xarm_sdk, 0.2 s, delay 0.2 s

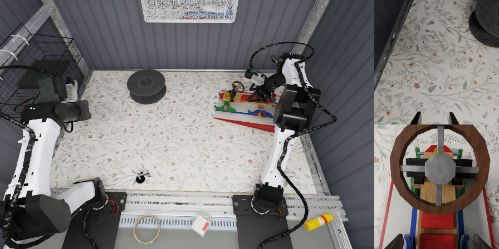R 465 -315 113, 16 56 -81, 97 -26 1, 70. L 266 360 226, 63 14 -76, 21 -98 0, 28. Camera -189 -47 818, 56 3 -83, 3 -100 -1
right.set_servo_cartesian([464.9, -314.8, 112.6, 179.3, -35.8, 75.3])
right.set_gripper_position(639)
left.set_servo_cartesian([266.4, 359.9, 226.1, 180.0, -40.1, 12.3])
left.set_gripper_position(253)

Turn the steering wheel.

right.set_servo_cartesian([463.5, -315.0, 113.4, 179.8, -35.8, 75.0])
left.set_servo_cartesian([266.6, 359.9, 225.9, 180.0, -40.1, 12.2])
left.set_gripper_position(259)
